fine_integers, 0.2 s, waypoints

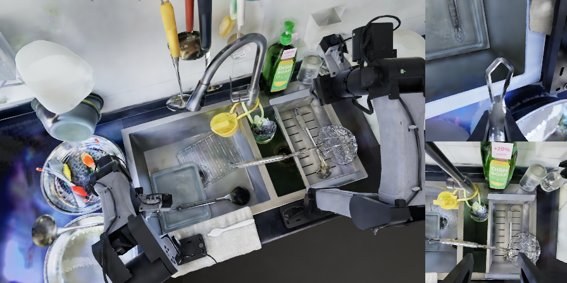R 273 -277 301, 45 -1 -89, 3 -100 3, 53. L 134 298 52, -32 4 -95, -94 12 32, 16. Camera 7 103 908, 33 -10 -94, -30 -96 0
27261,-27715,30138,30357,601,7227,5263,13405,29782,5249,19158,-21819,-3540,1597

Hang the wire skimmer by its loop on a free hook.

26418,-24593,27488,30421,4820,6302,5202,14118,28494,11797,19807,-21879,-2355,0
